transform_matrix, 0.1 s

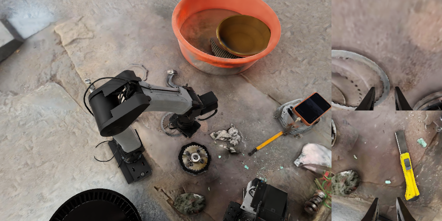R 183 -119 115, 14 8 -99, 51 -86 0, 27. L 219 212 15, -1 -1 -100, 27 -96 0, 30. Camera 14 3 793, 22 37 -90, 86 -52 0
right matrix: 0.851 0.507 0.138 0.183 0.500 -0.862 0.082 -0.119 0.160 -0.001 -0.987 0.115; gripper: 0.027
left matrix: 0.963 0.269 -0.013 0.219 0.269 -0.963 -0.006 0.212 -0.014 0.002 -1.000 0.015; gripper: 0.030

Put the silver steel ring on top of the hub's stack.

right matrix: 0.851 0.507 0.138 0.183 0.500 -0.862 0.082 -0.118 0.161 -0.001 -0.987 0.115; gripper: 0.028
left matrix: 0.963 0.269 -0.001 0.222 0.269 -0.963 -0.006 0.211 -0.003 0.005 -1.000 0.010
